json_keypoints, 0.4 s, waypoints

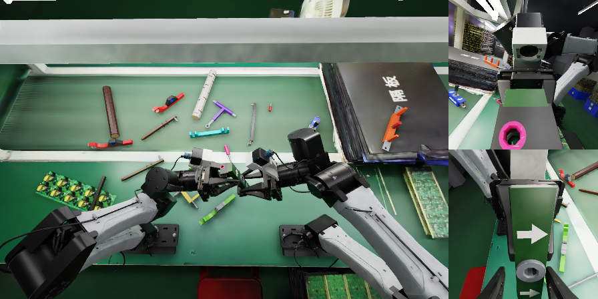R 130 -40 226, -10 90 -41, 96 -2 -29, 45. L 142 -15 249, 3 -99 16, -96 2 29, 27. Camera 3 5 773, 38 2 -92, 1 -100 -2
{"right": {"points": [142.4, -148.9, 275.9, 98.9, -39.6, 235.7, 161.2, -41.1, 216.7]}, "left": {"points": [137.7, 103.4, 229.7, 119.2, -14.6, 255.9, 163.8, -15.4, 242.1]}}

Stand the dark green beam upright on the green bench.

{"right": {"points": [144.9, -147.1, 277.0, 103.8, -37.3, 236.0, 165.3, -39.4, 218.5]}, "left": {"points": [137.8, 103.3, 229.3, 132.1, -15.0, 251.3, 151.2, -15.3, 245.4]}}
